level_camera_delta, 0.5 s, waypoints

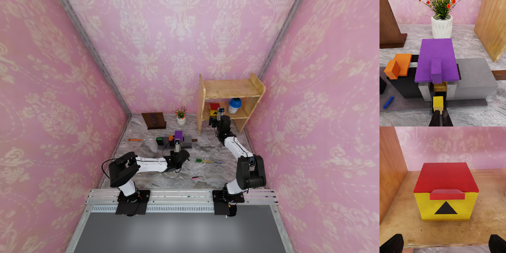R 206 641 596, -5 28 96, 100 1 5, 92. L -80 784 421, -1 41 91, 100 -1 2, 4. Camera 898, 0 79 62, 100 0 0

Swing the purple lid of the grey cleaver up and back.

R500500500500500500500 L499500504500499501499
